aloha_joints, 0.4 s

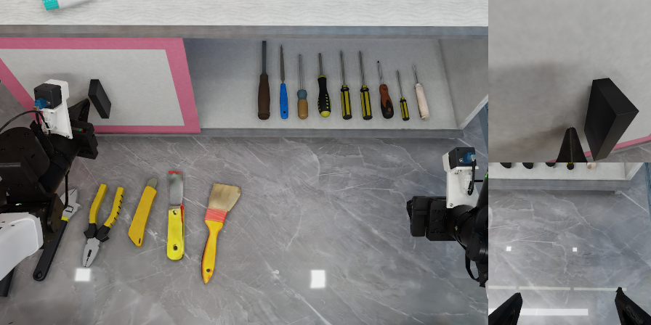R joints -14 57 38 -36 -8 -12, 261 -344 121, 57 0 -82, 0 -100 0, 92. L joints 3 84 34 40 15 2, 429 284 186, 95 -21 -21, -21 -98 1, 0. Camera -1 -9 879, 42 1 -91, 0 -100 -1
[0.049, 1.460, 0.595, 0.695, 0.264, 0.027, 0.00, -0.243, 0.987, 0.663, -0.629, -0.138, -0.210, 0.96]

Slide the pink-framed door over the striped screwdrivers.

[-0.073, 1.457, 0.595, 0.697, 0.168, 0.004, 0.00, -0.243, 0.987, 0.663, -0.629, -0.138, -0.210, 0.97]
